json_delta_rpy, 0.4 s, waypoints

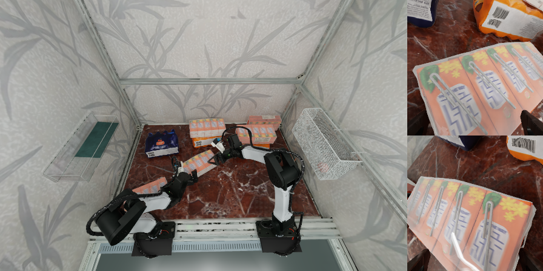R 376 0 73, 9 79 -60, 73 -47 -50, 93. L 285 150 70, 83 -20 -51, 2 -92 39, 93. Camera -116 57 901, 64 0 -77, -1 -100 -1

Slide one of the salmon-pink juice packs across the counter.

{"right": {"position": {"x": -8.3, "y": 7.6, "z": -1.5}, "rotation": {"roll": 0.4, "pitch": 0.4, "yaw": 1.8}}, "left": {"position": {"x": 0.1, "y": -9.6, "z": 3.7}, "rotation": {"roll": -1.6, "pitch": -0.7, "yaw": -1.3}}}
